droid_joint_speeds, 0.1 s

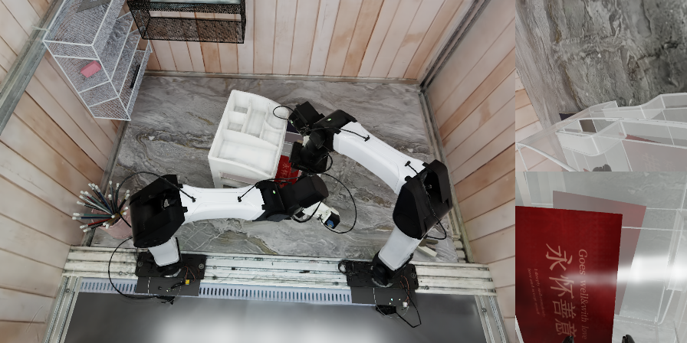R joints 39 101 86 -65 -9 51, 266 -57 128, 3 23 -97, -20 -95 -23, 28. L joints -71 96 65 -16 -22 68, 205 -94 125, 56 -46 -69, -52 45 -73, 0. Camera -166 42 934, 47 2 -88, 4 -100 0

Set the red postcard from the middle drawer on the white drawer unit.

[-0.03, -0.01, -0.07, 0.04, 0.00, 0.00, 0.69, 0.00, 0.00, 0.00, 0.00, 0.00, 0.00, 1.00]
